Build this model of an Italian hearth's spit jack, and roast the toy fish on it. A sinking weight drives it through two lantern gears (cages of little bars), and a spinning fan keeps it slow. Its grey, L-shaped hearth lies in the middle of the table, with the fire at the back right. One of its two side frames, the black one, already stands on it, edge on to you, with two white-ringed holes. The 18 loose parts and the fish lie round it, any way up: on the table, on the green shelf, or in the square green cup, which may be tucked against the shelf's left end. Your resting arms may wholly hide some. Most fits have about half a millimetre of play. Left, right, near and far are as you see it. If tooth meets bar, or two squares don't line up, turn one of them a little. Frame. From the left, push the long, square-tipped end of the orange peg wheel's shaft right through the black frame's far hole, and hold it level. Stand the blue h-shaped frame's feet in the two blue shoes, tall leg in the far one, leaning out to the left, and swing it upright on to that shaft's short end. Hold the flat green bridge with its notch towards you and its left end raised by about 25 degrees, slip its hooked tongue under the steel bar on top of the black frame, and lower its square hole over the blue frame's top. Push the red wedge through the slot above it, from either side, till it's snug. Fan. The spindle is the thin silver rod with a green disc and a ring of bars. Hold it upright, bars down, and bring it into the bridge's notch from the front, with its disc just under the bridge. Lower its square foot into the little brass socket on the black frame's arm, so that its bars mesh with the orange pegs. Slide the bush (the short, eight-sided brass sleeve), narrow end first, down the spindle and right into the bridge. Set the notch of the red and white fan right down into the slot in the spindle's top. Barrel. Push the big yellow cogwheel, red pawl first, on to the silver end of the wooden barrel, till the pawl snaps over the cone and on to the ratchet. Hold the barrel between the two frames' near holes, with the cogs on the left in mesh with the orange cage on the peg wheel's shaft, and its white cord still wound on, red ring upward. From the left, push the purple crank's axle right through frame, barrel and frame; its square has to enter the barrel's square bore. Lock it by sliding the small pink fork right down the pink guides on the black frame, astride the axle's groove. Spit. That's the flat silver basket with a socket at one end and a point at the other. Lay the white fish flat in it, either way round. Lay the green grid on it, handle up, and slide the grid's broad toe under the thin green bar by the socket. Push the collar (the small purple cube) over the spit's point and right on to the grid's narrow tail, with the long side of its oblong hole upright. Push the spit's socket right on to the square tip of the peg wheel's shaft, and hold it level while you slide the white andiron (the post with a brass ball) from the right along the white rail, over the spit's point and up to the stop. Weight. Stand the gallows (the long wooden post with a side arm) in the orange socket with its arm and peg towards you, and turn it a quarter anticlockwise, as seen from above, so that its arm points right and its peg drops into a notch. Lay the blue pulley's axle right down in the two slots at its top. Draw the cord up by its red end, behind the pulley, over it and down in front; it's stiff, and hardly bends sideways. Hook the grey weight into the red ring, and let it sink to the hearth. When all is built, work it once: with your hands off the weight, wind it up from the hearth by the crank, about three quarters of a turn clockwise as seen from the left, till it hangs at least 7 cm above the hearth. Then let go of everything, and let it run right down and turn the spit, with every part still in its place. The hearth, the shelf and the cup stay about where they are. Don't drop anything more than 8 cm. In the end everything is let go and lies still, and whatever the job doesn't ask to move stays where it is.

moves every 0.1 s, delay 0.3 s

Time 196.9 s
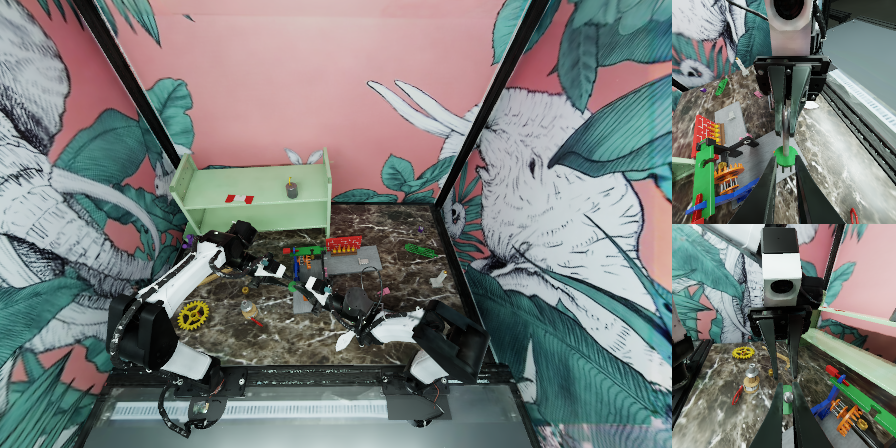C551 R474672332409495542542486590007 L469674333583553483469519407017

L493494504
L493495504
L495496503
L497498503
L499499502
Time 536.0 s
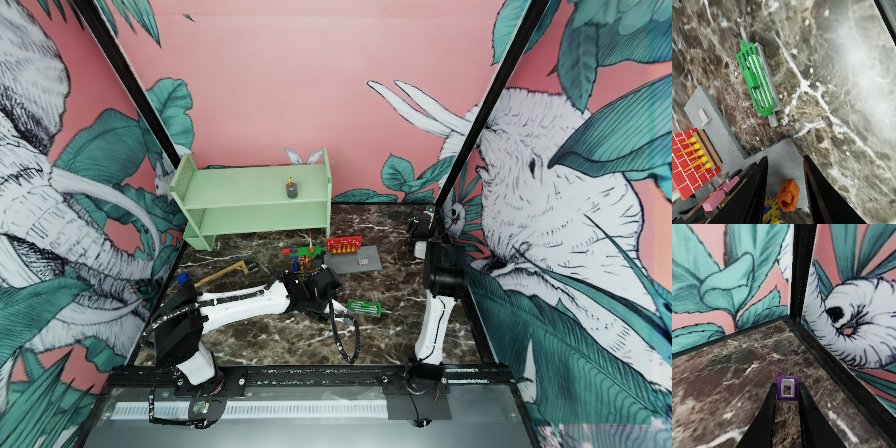C551 R602709422546541579587499450019 L503703325538590520457536417035

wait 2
R496488495499500504490 L506500503496497498507
R493475489497500508490 L512501506491494496507
R491467486497500511490 L516502507489493495500
R487466479496501516490 L517501509485491494507
R484478471493502521490 L517499508482489494507
R482494463488503525490 L518498508480488493511
R480505457485503527490 L518498507479488493508
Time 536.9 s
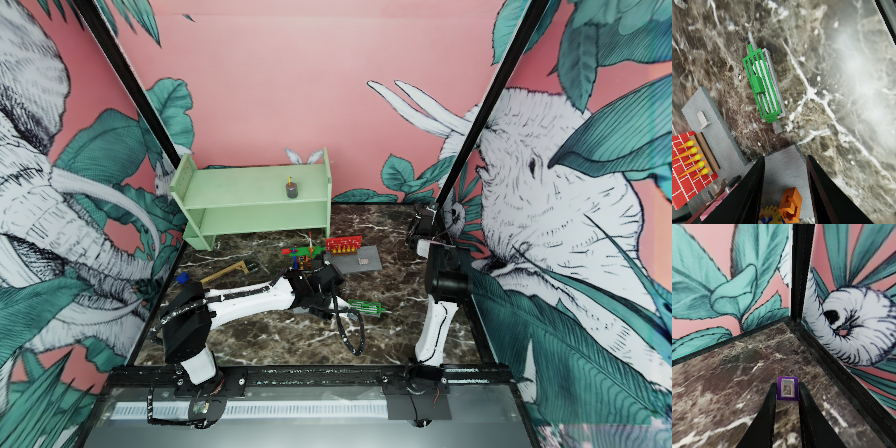C551 R600701419543544579587504451019 L506703327540590516462533414043

R479512454484504527490 L518502506477488493511
R479516452483505527490 L519505506477488494507
R478518451483507527490 L521514501480491495511
R478518451483508527490 L522520496484493496508
R478519450483509527490 L519520493488496497500
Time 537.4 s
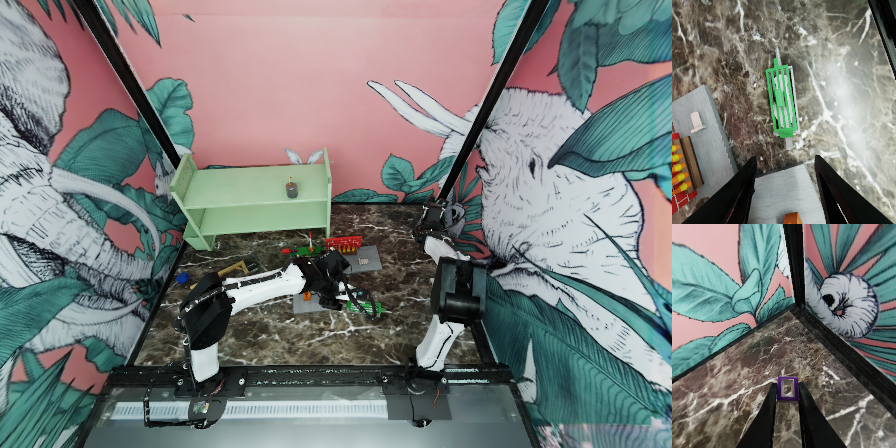C551 R593691406530561574581525447019 L515703333548588503478515404061

R477519449483509527490 L518515496492497497500
R477519448483510526490 L516506499495497496500
R476519448483511525490 L514501500496498496500
R476520449482511525490 L511499498497499497500
R476520450482512524490 L508499497498500497500
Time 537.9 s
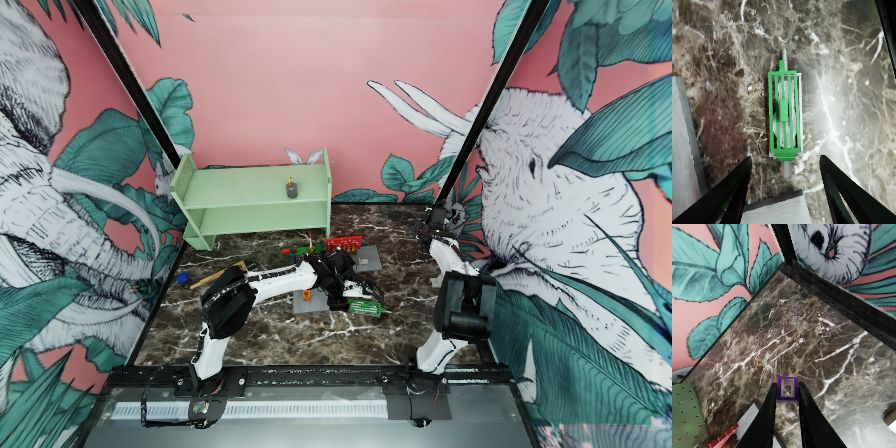C551 R586693392516576563568537437019 L519711334548587495485502401069

R476521450481512524490 L506499496
R475521449480513524490 L505499496
R475520449480513523490 L504500495
R474520450480514523490 L503500495
R473521450479514522490 L503501496
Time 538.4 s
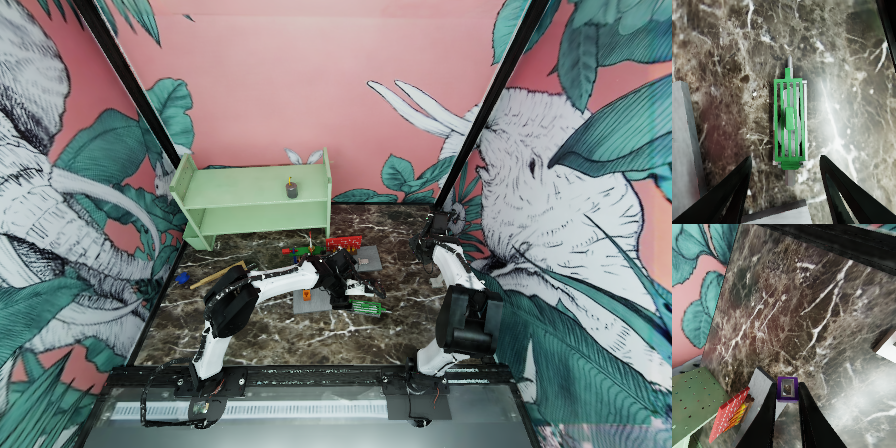C551 R578696377502587550548543424019 L521711335551586495487502401069

R472521451479514522490 L502501497
R472521451478514521490 L501501499
R471521451478514521490 L500502499
R471521452477515520490 L500502500
R470522452477515520490
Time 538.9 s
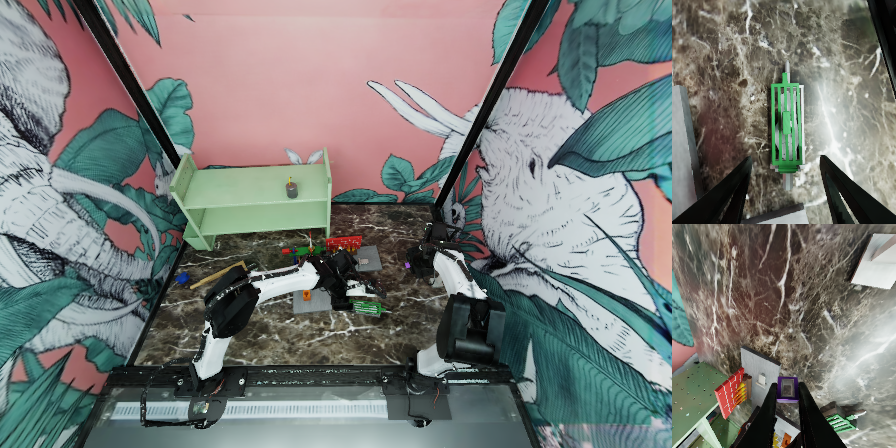C551 R570701363486593535526537411019 L522711334552585494487501401069

R469523454476515519490
R469522456477514517490
R474517464480511514490
R477516470483509511490
R479515475486507509490
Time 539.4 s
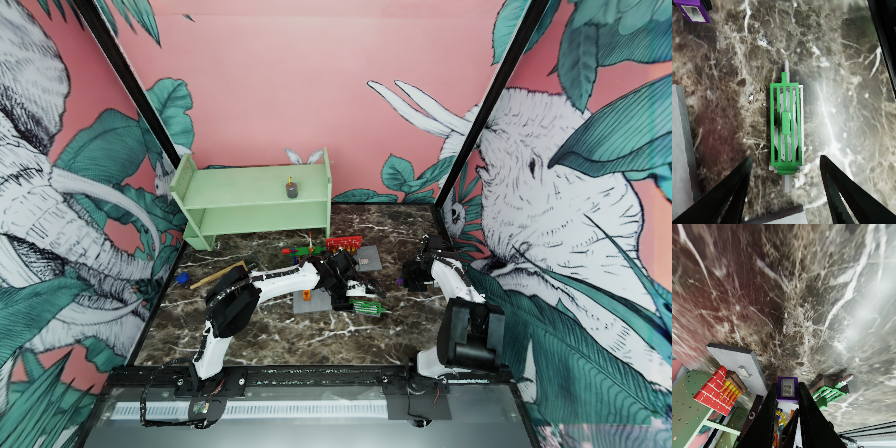C551 R562708349472594521503522403019 L522711333552585493487500401069

R480515476487506508490
R483513479488505507490
R486511483490504506490
R487510484490503505490
R487510483490502505490
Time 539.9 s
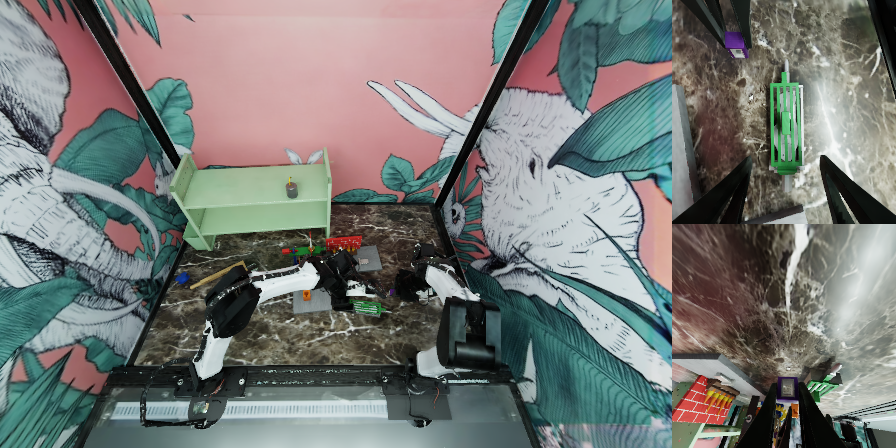C551 R555713343465593513492511401019 L522712333552585493487500401069

R487510482489502505490
R488511481489502505490
R489510482489502504490
R491509483490502504490
R493507484490501503490
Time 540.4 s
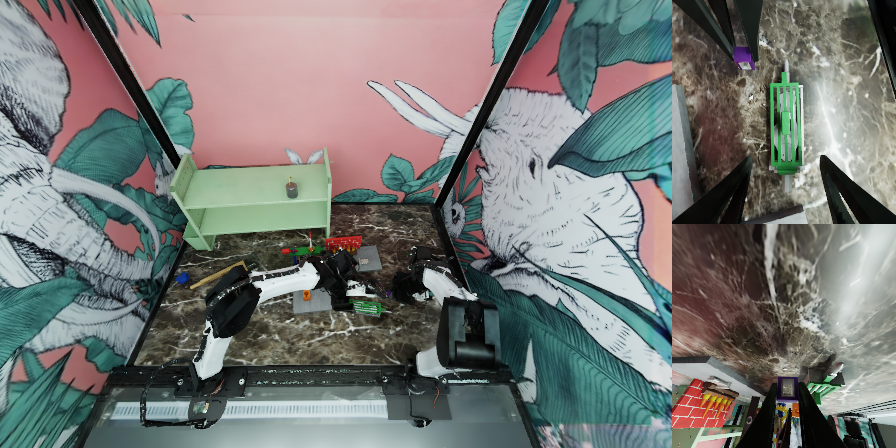C551 R552715342462592512488509401019 L522712333552585493487500401069

R494507484490500503490
R494507484490500503490
R494507484490500503490
R495506485491500503490
R497504487493500502490
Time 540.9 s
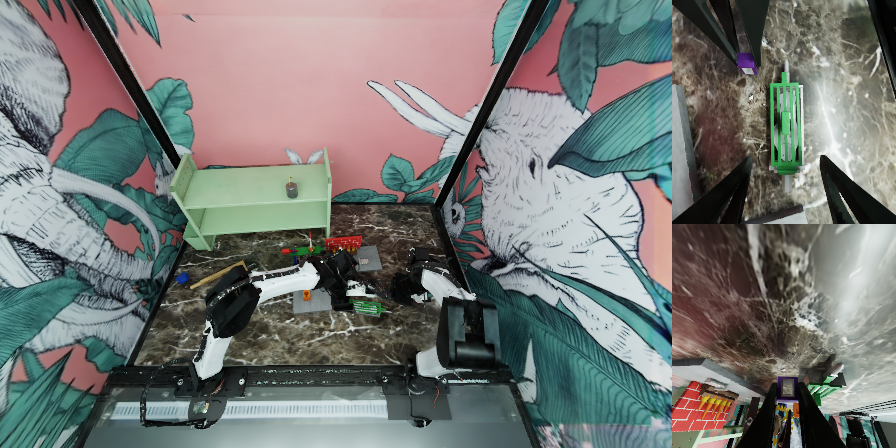C551 R551716341462592512487508401019 L522712333552585493487500401069

R498502490495500501490
R499502494497500500490
R500501497
hold
hold
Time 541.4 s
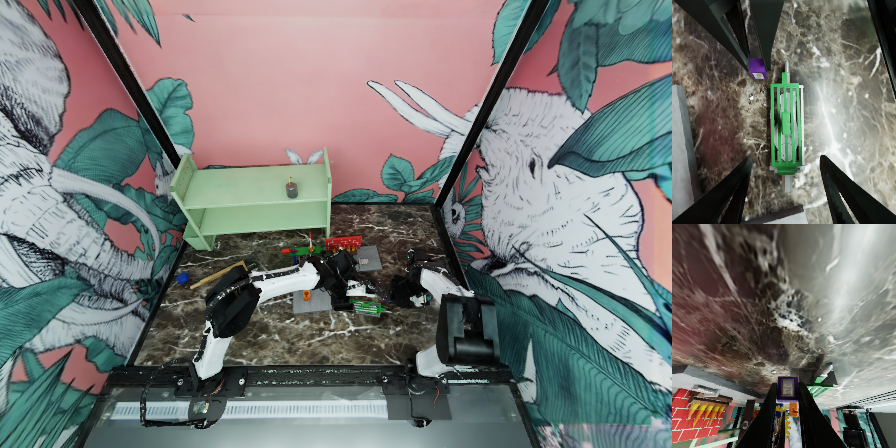C551 R550717339460591506487501401019 L523711333552585493487500401069

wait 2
R500502500 L504508499
R500503499 L509514497
R500504499 L511519497500500501500
R501502501 L510515498
R501502503 L509511501
